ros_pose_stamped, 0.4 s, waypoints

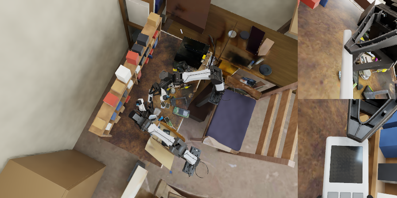R 500 -19 177, 47 75 -47, 53 18 83, 44. L 491 54 182, 7 -93 -36, -79 -28 55, 52. Camera 386 287 1325, 10 -22 -97, -91 -41 0
right_pose: {position: {x: 0.5001, y: -0.0192, z: 0.1765}, orientation: {x: 0.381, y: 0.767, z: 0.514, w: 0.052}}
right_gripper: {position: 0.0439}
left_pose: {position: {x: 0.4907, y: 0.0537, z: 0.1816}, orientation: {x: 0.749, y: -0.343, z: 0.276, w: 0.495}}
left_gripper: {position: 0.0523}

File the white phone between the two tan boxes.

right_pose: {position: {x: 0.5007, y: -0.0188, z: 0.1867}, orientation: {x: 0.373, y: 0.765, z: 0.522, w: 0.059}}
right_gripper: {position: 0.0000}
left_pose: {position: {x: 0.4932, y: 0.0516, z: 0.1811}, orientation: {x: 0.749, y: -0.344, z: 0.277, w: 0.494}}
